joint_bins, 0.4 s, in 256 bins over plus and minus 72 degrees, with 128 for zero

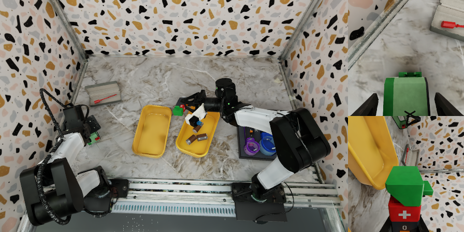R joints 26 94 45 21 -45 -99, 320 -15 156, 25 91 -34, 28 26 92, 27. L joints 19 63 23 -11 -10 -12, 250 424 64, 52 37 -77, 58 -81 1, 73. Camera -136 0 842, 50 3 -87, 3 -100 -2

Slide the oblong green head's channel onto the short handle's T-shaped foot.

128 128 128 128 128 128 36 129 132 126 130 128 128 199
